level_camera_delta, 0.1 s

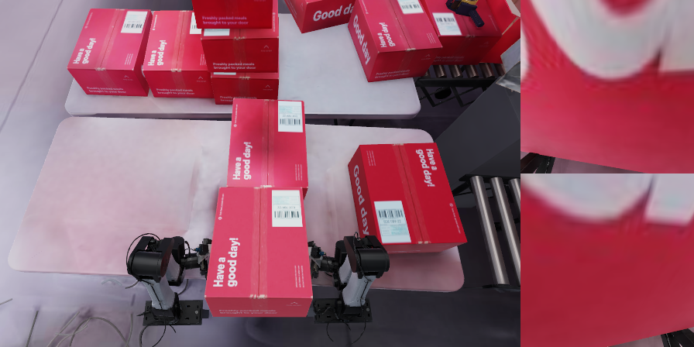R 143 1201 201, -96 19 20, 23 15 96, 94. L -135 1205 208, 97 20 16, 19 -14 -97, 95. Camera 1248, 1 91 42, 100 -1 0

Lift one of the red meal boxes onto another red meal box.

R495462494516493504501 L507464500515506496500
